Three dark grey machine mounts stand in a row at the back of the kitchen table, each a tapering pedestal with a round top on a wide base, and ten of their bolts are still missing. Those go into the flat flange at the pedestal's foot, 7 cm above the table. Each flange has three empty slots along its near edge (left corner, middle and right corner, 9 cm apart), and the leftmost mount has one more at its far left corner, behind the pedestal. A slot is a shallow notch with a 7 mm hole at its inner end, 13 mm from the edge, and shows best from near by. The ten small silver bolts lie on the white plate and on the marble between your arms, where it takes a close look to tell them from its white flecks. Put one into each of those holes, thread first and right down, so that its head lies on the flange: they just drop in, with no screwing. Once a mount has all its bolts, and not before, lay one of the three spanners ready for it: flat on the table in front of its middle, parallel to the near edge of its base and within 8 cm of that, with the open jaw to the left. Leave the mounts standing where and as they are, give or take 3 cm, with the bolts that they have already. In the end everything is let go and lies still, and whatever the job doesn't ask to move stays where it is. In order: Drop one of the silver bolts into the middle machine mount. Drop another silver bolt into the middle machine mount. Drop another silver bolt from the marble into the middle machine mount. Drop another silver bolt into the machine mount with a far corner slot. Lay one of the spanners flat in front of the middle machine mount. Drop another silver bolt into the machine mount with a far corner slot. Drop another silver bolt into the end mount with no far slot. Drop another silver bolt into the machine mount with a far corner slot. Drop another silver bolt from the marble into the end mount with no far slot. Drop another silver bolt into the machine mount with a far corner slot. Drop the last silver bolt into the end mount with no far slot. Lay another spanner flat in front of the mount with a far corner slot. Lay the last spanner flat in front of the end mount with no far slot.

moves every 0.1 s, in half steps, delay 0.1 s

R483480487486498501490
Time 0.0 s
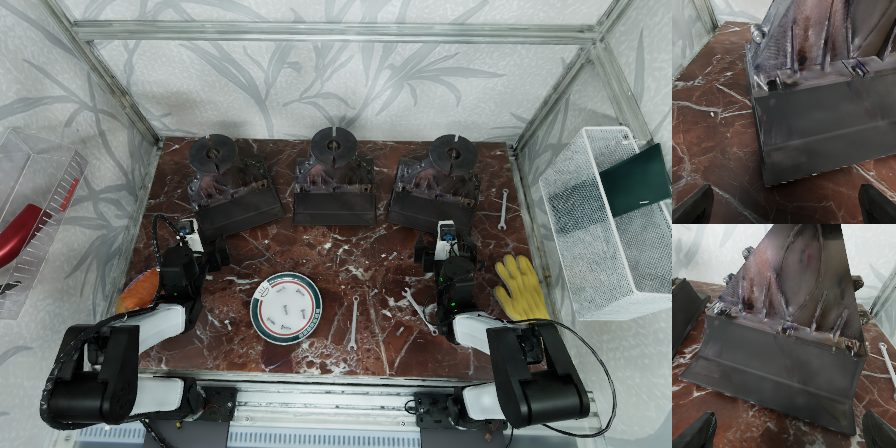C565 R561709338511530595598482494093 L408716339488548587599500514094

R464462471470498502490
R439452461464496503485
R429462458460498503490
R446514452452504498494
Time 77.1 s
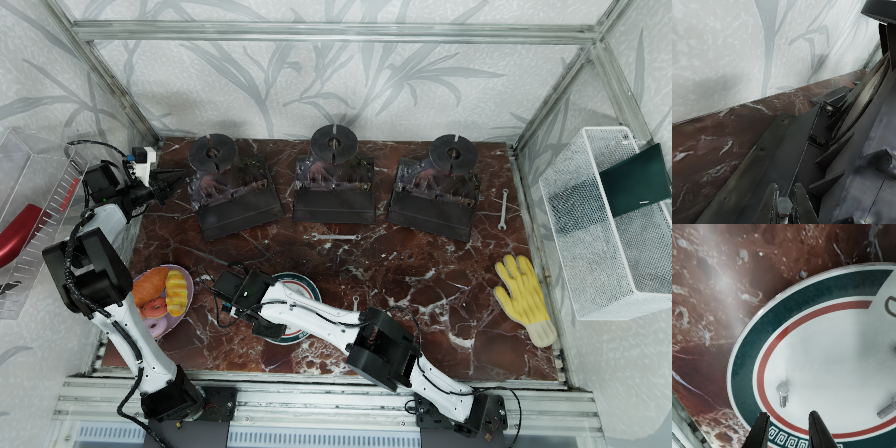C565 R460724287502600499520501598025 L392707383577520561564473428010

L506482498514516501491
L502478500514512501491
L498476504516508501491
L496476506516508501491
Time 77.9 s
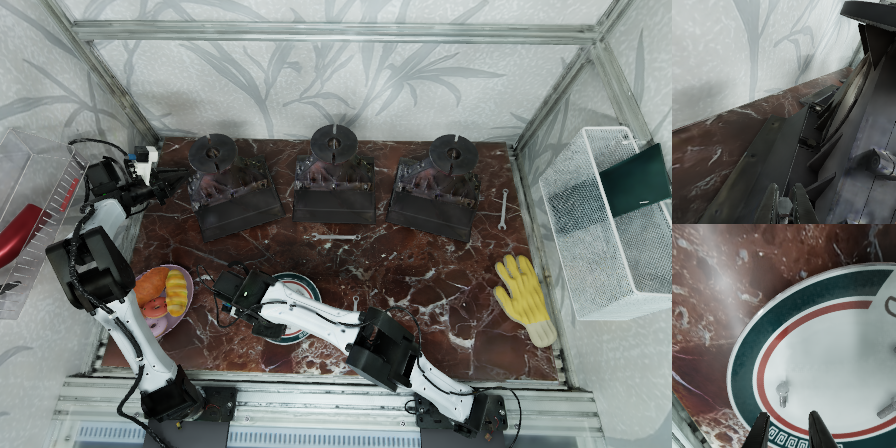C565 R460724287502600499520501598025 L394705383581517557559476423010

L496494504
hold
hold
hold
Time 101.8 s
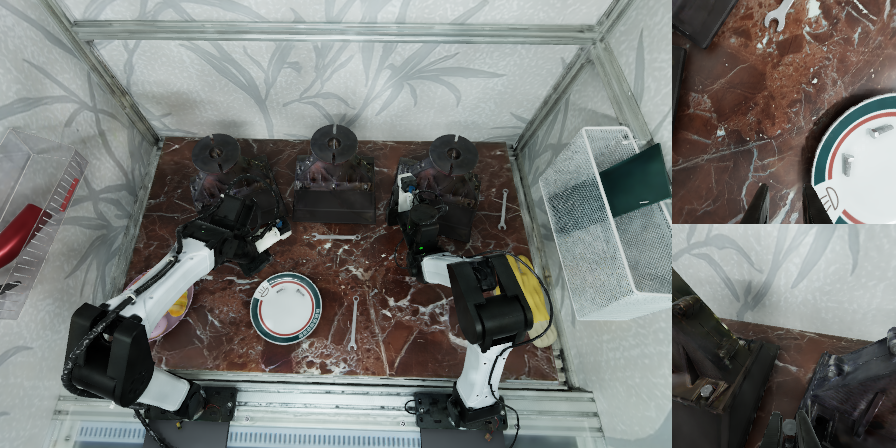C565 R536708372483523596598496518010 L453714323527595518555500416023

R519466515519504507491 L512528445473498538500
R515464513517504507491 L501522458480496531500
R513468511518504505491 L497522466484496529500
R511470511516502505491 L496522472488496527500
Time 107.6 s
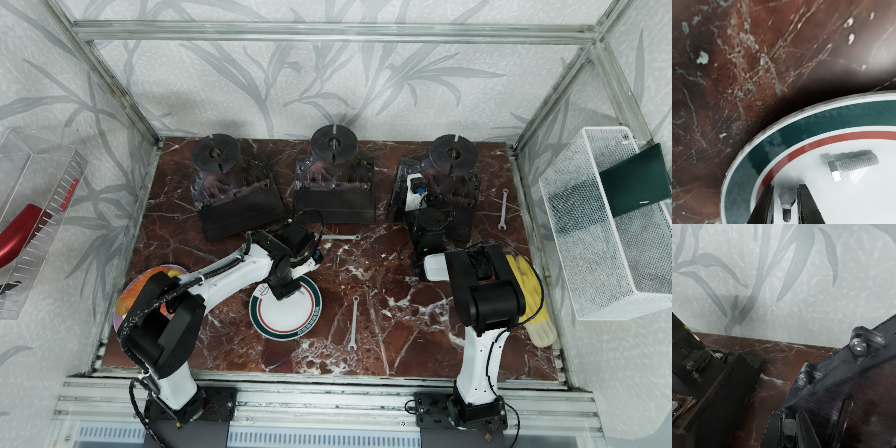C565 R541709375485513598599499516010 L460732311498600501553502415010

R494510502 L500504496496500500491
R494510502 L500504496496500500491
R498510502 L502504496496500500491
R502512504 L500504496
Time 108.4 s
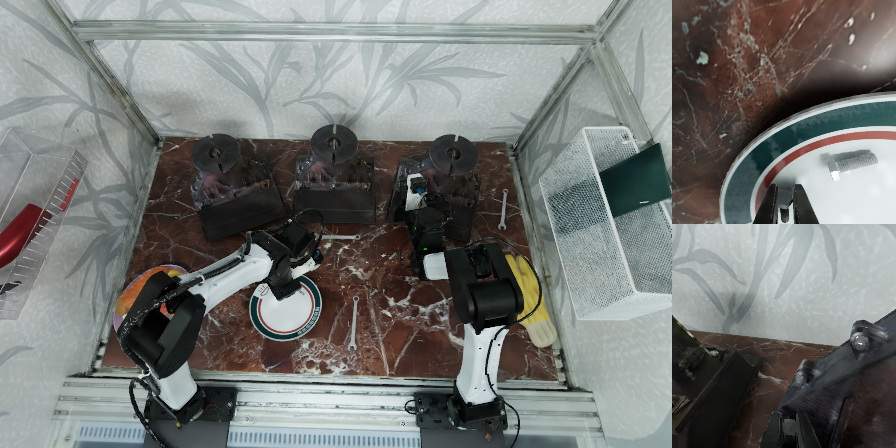C565 R541712376485515598599499516010 L460732311498600501553502415010

R502496504 L500504496
R500496502 L500504496
R500496502 L500504496
R500496502 L500504496
R500496502 L500504496
R500496502 L500504496
R500496502 L500504496
R502496502 L500504496
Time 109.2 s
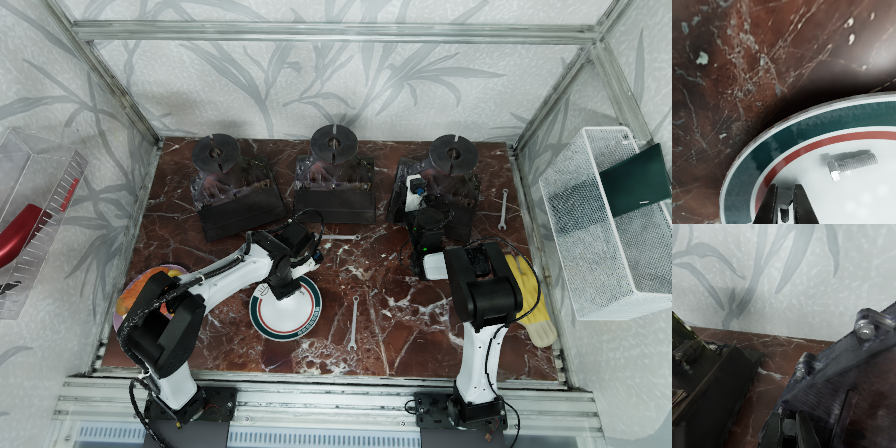C565 R541712376485514598599499516010 L460732311498600501553502415010

L500504496
L500504496
L500504496
L500504496
L500504496
L500504496
L500504496
R500498500500500500514 L500484496
R500498500500500500509 L500464496
R500494498500500500507 L502448498
R500492496 L502432500
R501482484 L504428506513492489491
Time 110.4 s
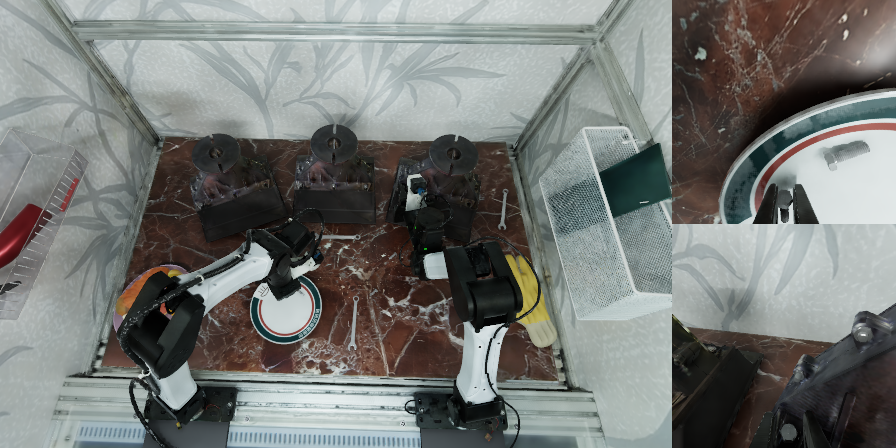C565 R541712376485514598599499516019 L460730310497600498553500415010

R502472472 L505424512528484480491
R503470462488508505500 L504418524538478473491
R503468456475516510500 L509414541546476469491
R502464452467524516500 L511414565551474468491
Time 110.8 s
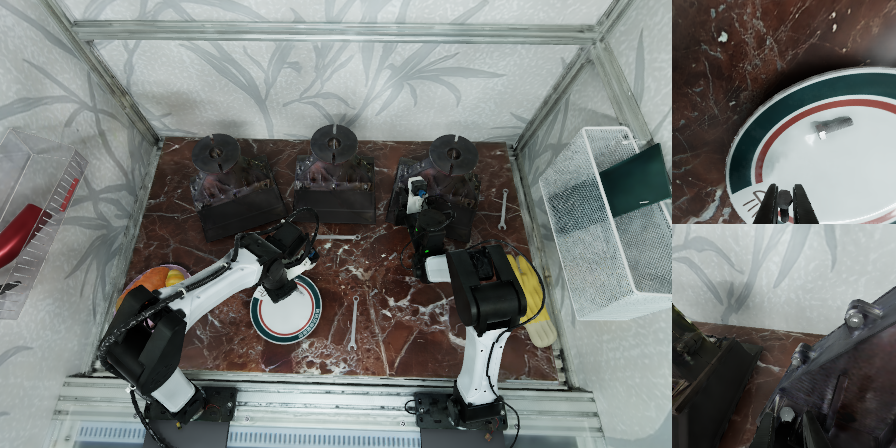C565 R543712373488521597599500513019 L460723309504600508559504419010

R496470444462528519500 L506418581553472468491
R487492429454528521500 L501418596555470468491
R488512417450530520500 L498416606554470470491
R489526407446532520505 L499412614557470468491
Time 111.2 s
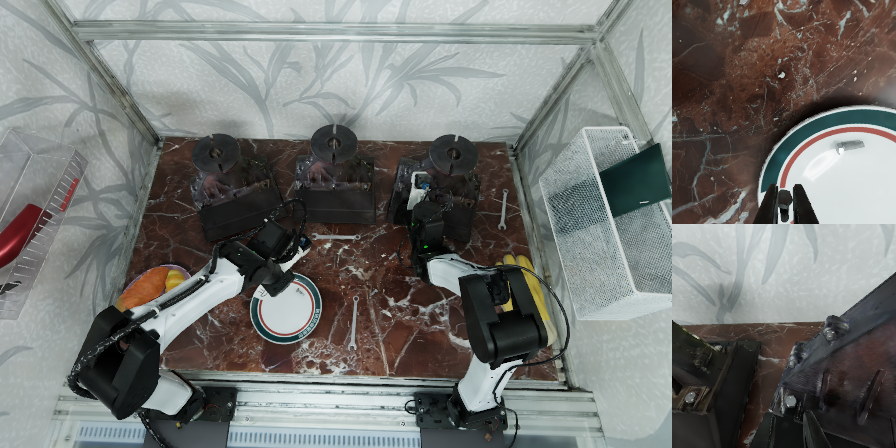C565 R541705366496536593600509500019 L459718318514595528569510429010

R489526401448534520505 L499410618559470468491
R496518421461528513500 L499420594548478476491
R494512423465528513500 L499416596548478476491
R490504423465528513500 L496414602550478474491
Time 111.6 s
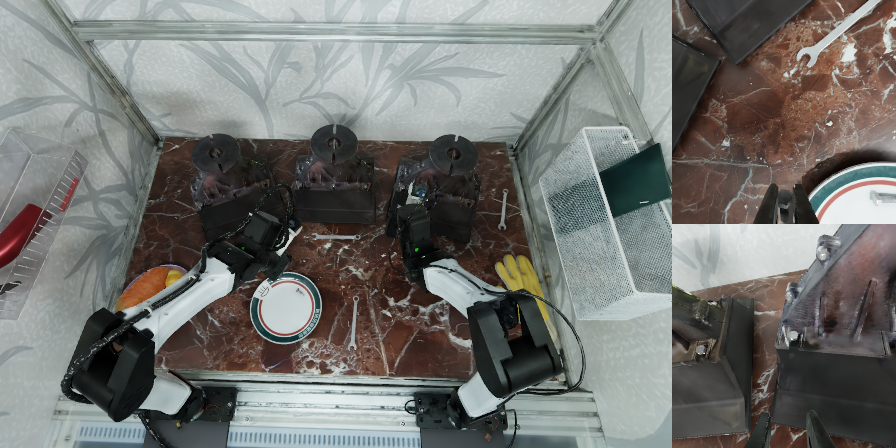C565 R539711354504557582598514485023 L459715330519587545578514439010

R487492435475524514500 L493420590544480477491
R481488430475526514500 L491424596546478477491
R482492422471528516500 L492426604548478476491
R485492433475524512500 L491436590542480479491
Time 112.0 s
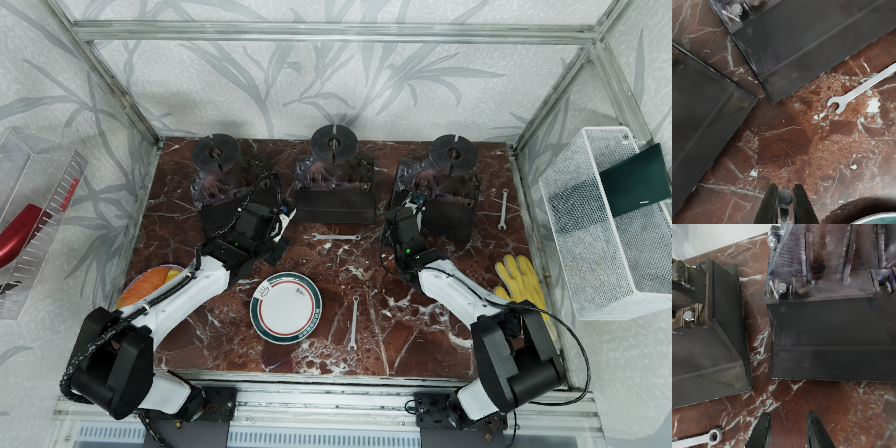C565 R535713345508570571595516473023 L458710341522577560584515449010

R482494422473526514500 L487438597544478477491
R482498416469530514500 L486432603550476476491
R485494429475524510500 L489434589544480479491
R482498424473526512505 L483432593548476478491
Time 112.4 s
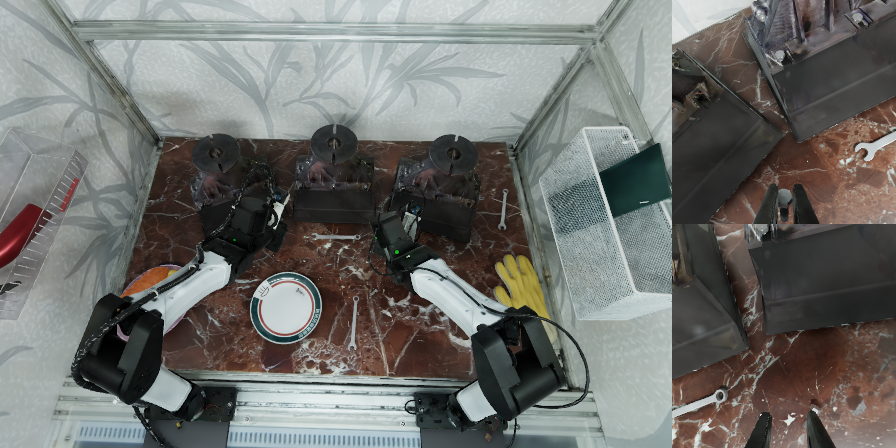C565 R531714335510581558590517461023 L456710352522567571590515459010

R482506416467530514505 L482428599552474474491
R473510408461532517500 L476430606558472470491
R467518405456532519500 L472434606561470469491
R480520424465524513500 L478428581550476476491
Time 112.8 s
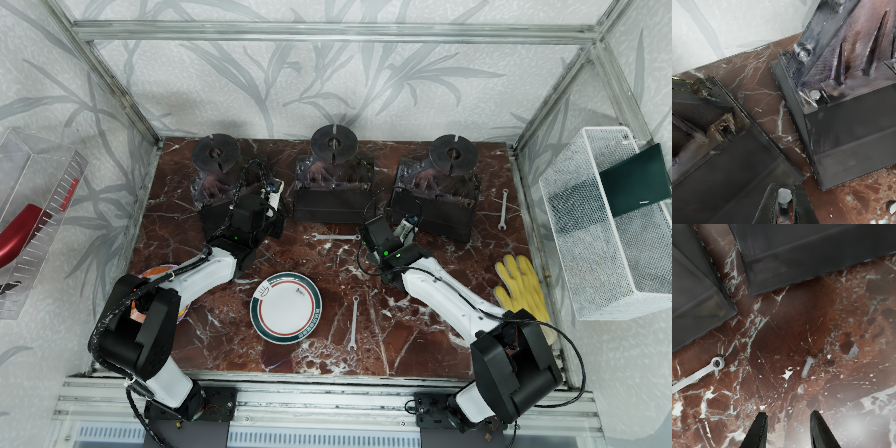C565 R527715326511589544583517447027 L454711363519553583595512470010

R484532425461524511500 L478422573554476474491
R485530429461524511500 L479418565554476474491
R483522439467520510500 L478426558550478476491
R482522442467520510500 L474438548546476477491
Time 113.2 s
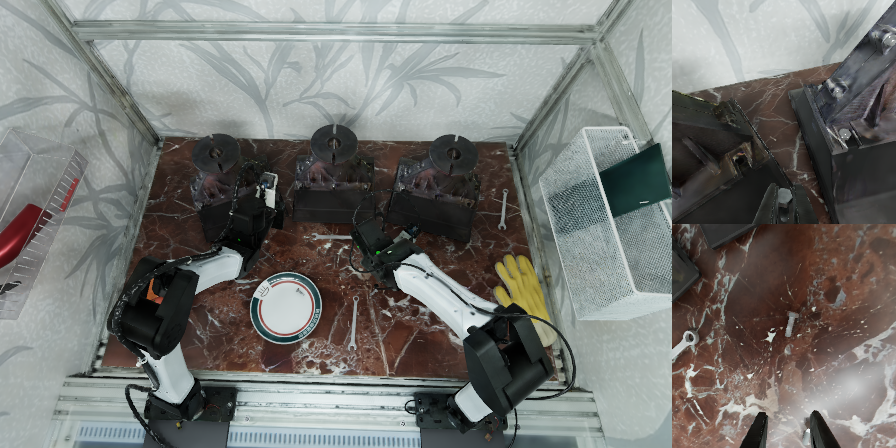C565 R524719319509596528576512436027 L453712370516538591598507480010

R484520447467518510500 L475432542546478477491
R486520451469516510500 L477430538546478477491
R489516455473514508500 L478432530542480481491
R495512462473514508500 L478434526535484485491
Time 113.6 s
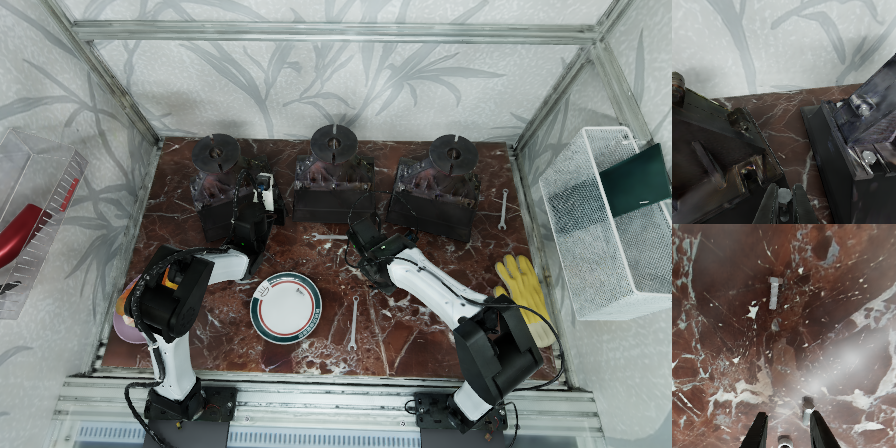C565 R522723314506599516570507429027 L451713374511526596599502488010

R496510468473514506500 L478436524529490488491
R498510472473514506500 L478442524525492492491
R502512470473514506500 L476450524521494494491
R502510470475512506500 L478454522519494493491
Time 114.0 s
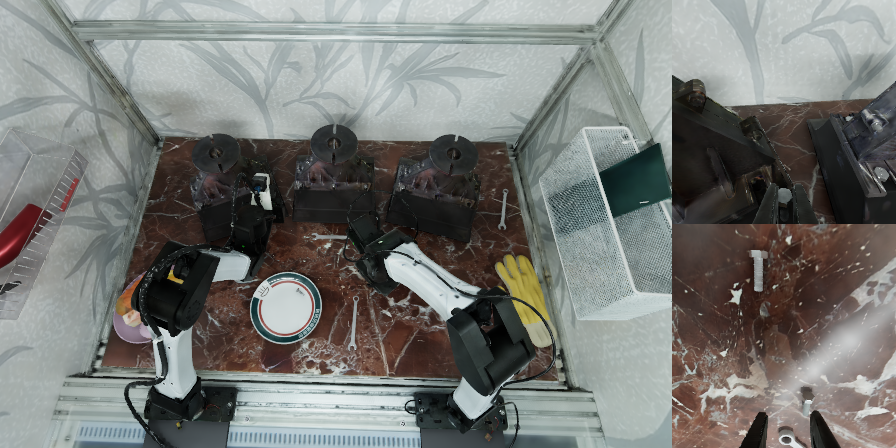C565 R520725313502600506566503425027 L449712376508521598600501491010

R502504472480508502500 L485452519516496495491
R502500474486506501500 L491446517516496495491
R502496476490504499500 L493444517516496495491
R504496476490502497500 L493444517516496495491
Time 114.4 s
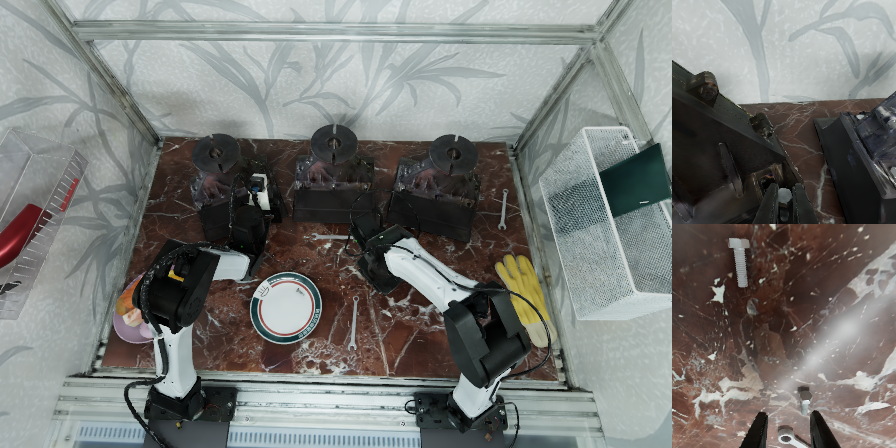C565 R520726312500600502564502423027 L448713376507521598600501492010

R506496476492502497500 L493444517516498495491
R506496480492502497500 L495446516516498495491
R503496488 L495452514514498495491
R503496492 L499462508510498497491
